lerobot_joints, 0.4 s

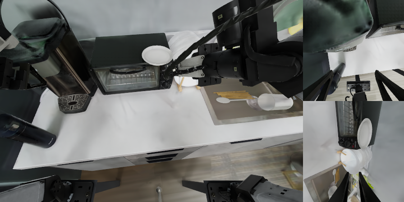R joints 31 81 84 -47 11 -75, 351 -133 474, 70 21 -68, 67 12 73, 23. L joints 12 78 98 -85 6 12, 275 349 483, 43 -2 -90, -2 -100 1, 93. Camera 54 -5 744, 53 0 -85, 0 -100 0
{"right_j1.pos": 31.2, "right_j2.pos": 81.0, "right_j3.pos": 84.0, "right_j4.pos": -47.0, "right_j5.pos": 10.5, "right_j6.pos": -75.1, "right_grip.pos": 25, "left_j1.pos": 11.7, "left_j2.pos": 78.1, "left_j3.pos": 97.6, "left_j4.pos": -84.8, "left_j5.pos": 6.0, "left_j6.pos": 11.5, "left_grip.pos": 100}

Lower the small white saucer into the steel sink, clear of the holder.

{"right_j1.pos": 30.1, "right_j2.pos": 90.6, "right_j3.pos": 90.4, "right_j4.pos": -41.5, "right_j5.pos": 0.4, "right_j6.pos": -90.1, "right_grip.pos": 25, "left_j1.pos": 11.7, "left_j2.pos": 78.1, "left_j3.pos": 97.6, "left_j4.pos": -84.8, "left_j5.pos": 6.0, "left_j6.pos": 11.5, "left_grip.pos": 100}
